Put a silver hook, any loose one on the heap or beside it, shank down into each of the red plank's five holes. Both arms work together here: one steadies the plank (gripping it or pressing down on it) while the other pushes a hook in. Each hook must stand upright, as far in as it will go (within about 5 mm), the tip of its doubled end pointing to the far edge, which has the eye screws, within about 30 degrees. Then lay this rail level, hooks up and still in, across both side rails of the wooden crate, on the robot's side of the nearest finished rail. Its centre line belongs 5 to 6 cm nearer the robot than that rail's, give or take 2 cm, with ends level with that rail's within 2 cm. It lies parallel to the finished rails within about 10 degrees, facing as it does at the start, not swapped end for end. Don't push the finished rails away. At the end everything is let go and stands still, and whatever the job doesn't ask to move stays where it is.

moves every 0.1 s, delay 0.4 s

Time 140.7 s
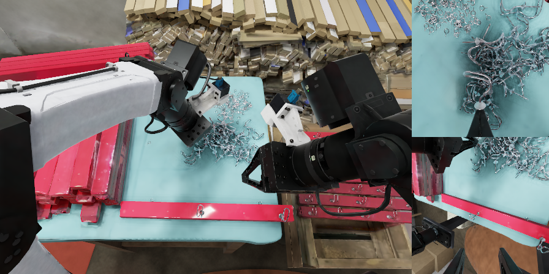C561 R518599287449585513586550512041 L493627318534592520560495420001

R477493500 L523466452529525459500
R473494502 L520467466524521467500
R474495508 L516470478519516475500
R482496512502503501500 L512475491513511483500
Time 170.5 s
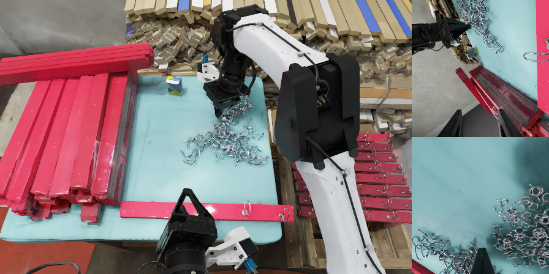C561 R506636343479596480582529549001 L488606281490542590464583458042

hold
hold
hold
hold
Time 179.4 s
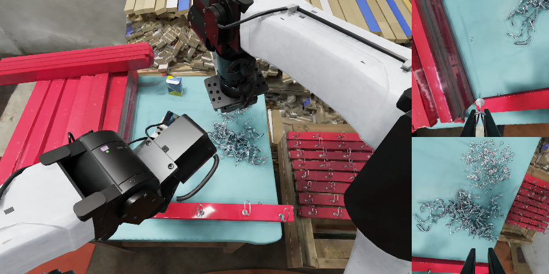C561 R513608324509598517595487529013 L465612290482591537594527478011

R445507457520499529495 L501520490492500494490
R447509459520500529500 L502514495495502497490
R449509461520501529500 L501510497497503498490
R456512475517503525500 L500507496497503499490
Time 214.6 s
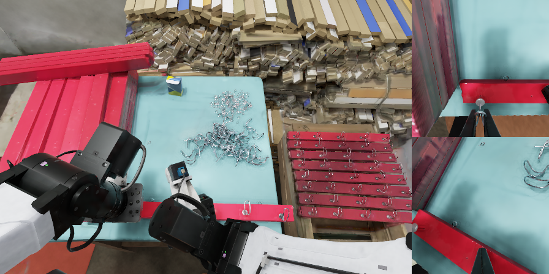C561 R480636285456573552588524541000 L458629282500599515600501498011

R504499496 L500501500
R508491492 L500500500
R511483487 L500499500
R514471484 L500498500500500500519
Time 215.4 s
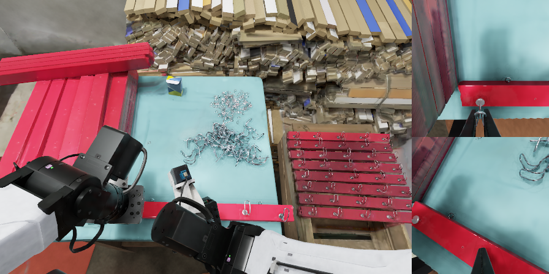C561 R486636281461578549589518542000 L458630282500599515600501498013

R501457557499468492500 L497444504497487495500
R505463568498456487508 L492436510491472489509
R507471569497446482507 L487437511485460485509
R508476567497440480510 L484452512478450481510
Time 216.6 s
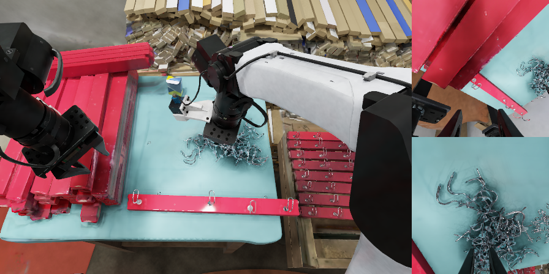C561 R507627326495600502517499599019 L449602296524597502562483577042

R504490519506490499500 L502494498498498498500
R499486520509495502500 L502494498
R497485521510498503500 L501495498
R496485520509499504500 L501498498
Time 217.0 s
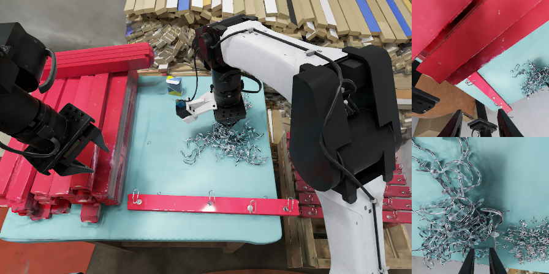C561 R513633334512599494483508598019 L449602296528596501555483582042

R495485520509500504500
R495485520509501504500
R495485520509501504500
R495485520509501504500
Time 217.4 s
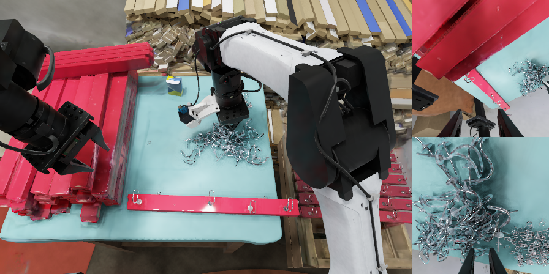C561 R514633334514599494479509597019 L450601296529596500554483583042

R496487517508501504500
R497490511506500503500
R498492506504500502500
R498492503503500501500
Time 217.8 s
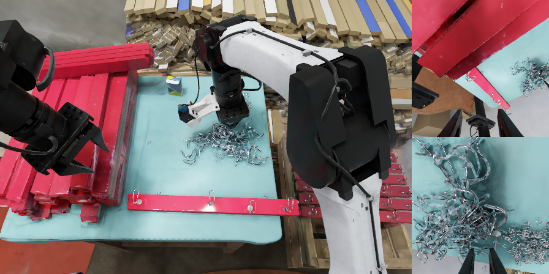C561 R513632336512599496479506598019 L450601296529596500553484583042

R499492501
R499493500
R499496500
hold
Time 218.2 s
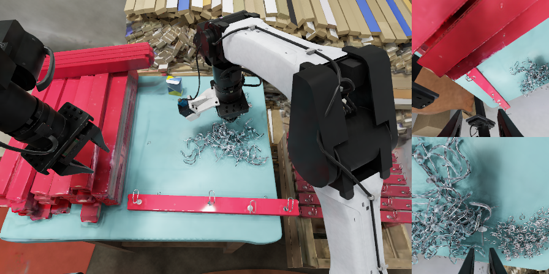C561 R513631339511599500479502598019 L450601296529596500553484583042

R499502499
R499502498
R500502499
R500502499
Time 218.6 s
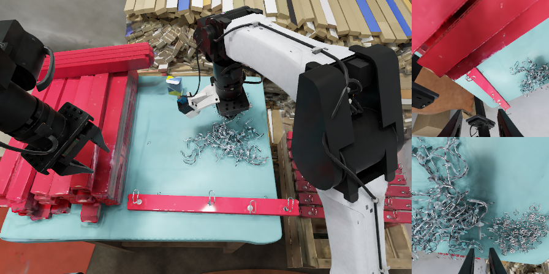C561 R513629339510599502479500598019 L450601296529596500553484583042

R500502499
hold
R501502499
R501502499
R501502499
R501503499
R501504499
R501508499499501501500
R501512499
R502515498498501502500
R503517498
R503517499
R502518499
R500518499
R500518499
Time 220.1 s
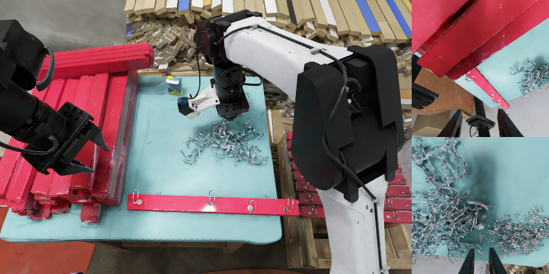C561 R513631339510600502479500598019 L450601296529596500553484583042

R500516499
R500515498
R501514497497500501500
R501514496497500501500
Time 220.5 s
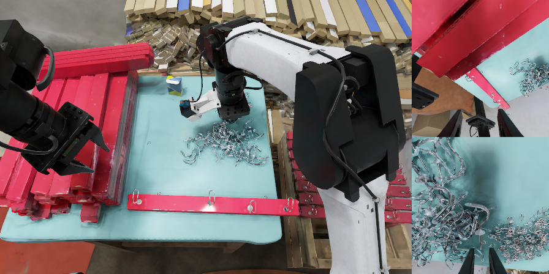C561 R514634339509600503480499598019 L450601296529596500553484583042

R501513496497500501500
R501513496497500501500
R501510497497500500500
R501508498
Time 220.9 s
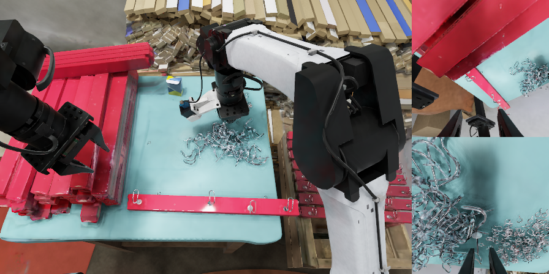C561 R513634340509600504480498598019 L450601296529596500553484583042

R500506498
R500502499
hold
hold
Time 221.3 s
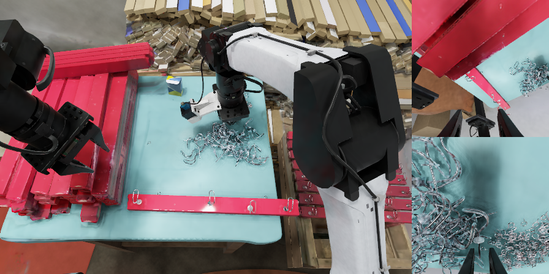C561 R514637339508600501481500598019 L450601296529596500553484583042

hold
R500499500500500500494
R500499500500500500494
hold
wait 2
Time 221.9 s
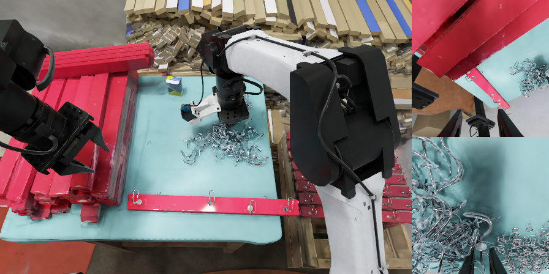C561 R514638339509600501480501598017 L450601296529596500553484583042

hold
R500499500500500500493
R500499500500500500493
hold
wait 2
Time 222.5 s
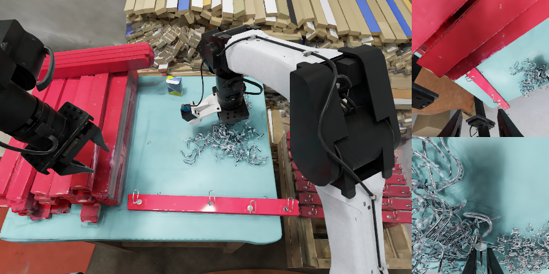C561 R514638339509600501480501598009 L450601296529596500553484583042

hold
R500499500500500500496
hold
hold
hold
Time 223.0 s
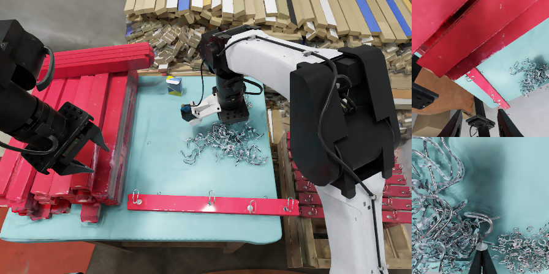C561 R514638339509600500480501598004 L450601296529596500553484583042

hold
R500499501
R500498501
R499496502
R500494503
R500491503
R500490502
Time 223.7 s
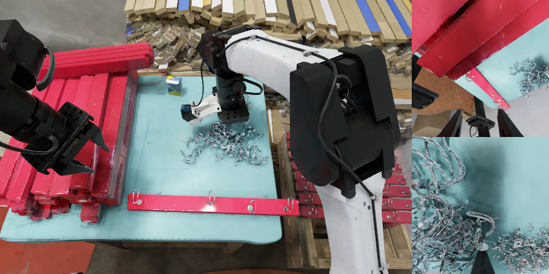C561 R514637339509600500480501598001 L450601296529596500553484583042

R501492499
R501494498
R502499497
R502500497
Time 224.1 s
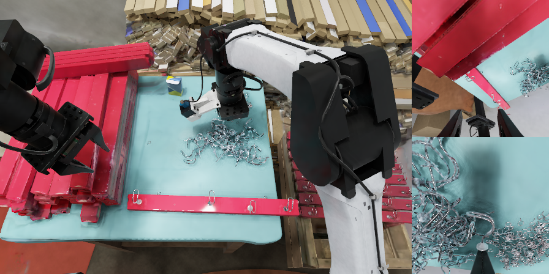C561 R513634340508600502480500598001 L450601296529596500553484583042

R501502498
R501502499
R501502499
R501502499
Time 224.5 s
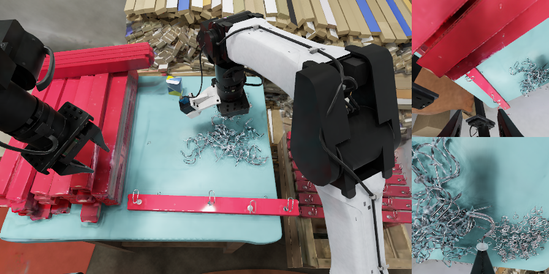C561 R513632340508600501480500598001 L450601296529596500553484583042

R501502500
R501502500
R500502500
R500502499
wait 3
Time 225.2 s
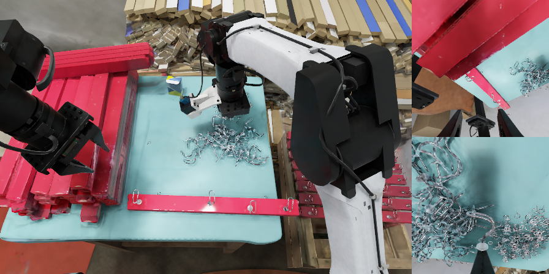C561 R514632340509600500480501598001 L450601296529596500553484583042

R499496500
R499491500
R498483495505502503500
R497477490509504505500
R493473478520510511500
R487464476532515518500
R480462474542518524500 L505500501497498498500
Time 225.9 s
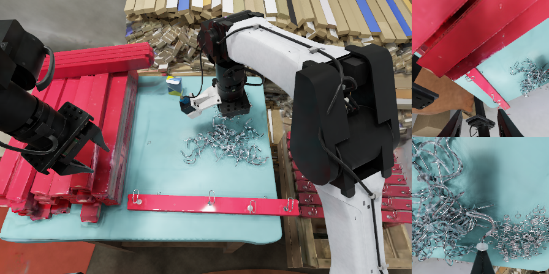C561 R514632340509600500480501598001 L450601296529596500553484583042

R471462481549520527500 L510500503495496497500
R470466487551522529500 L529499507485489491500
R471465491552525530500 L548497510476484486500
R474461492553526532500 L567496513465477480500
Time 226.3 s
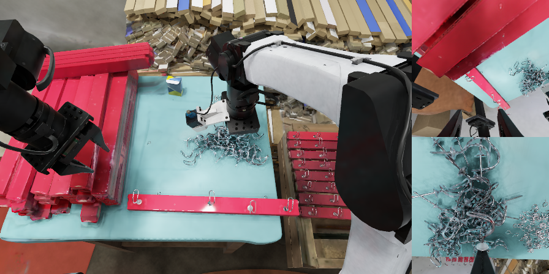C561 R517628324501599514491486599001 L450601296529596500553484583042

R476456491554528534500 L577495512459471477500
R480452490553528535500 L578493507457469477500
R484449489551529536500 L576491504457469477500
R490449495543527534500 L560491498466475482500
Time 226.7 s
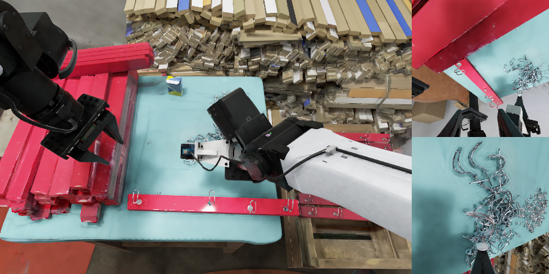C561 R511626309487585552510449586001 L461602302538591487545494589042

R496450499536524532500 L547493496473481486500
R501458506525520526500 L529494495483487491500
R505468507517515520500 L518496495488491494500
R505475506512511515500 L510498495491494496500
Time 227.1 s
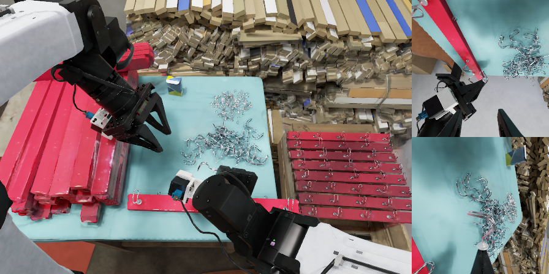C561 R504622299481553583532424556001 L483603307560573469523522595042

R504481504509507512500 L506499494492496497500
R503485502507505510500 L505499493493497497500
R502487501506504509500 L505500493494498498500
R501488500504503508500 L504500493494498498500
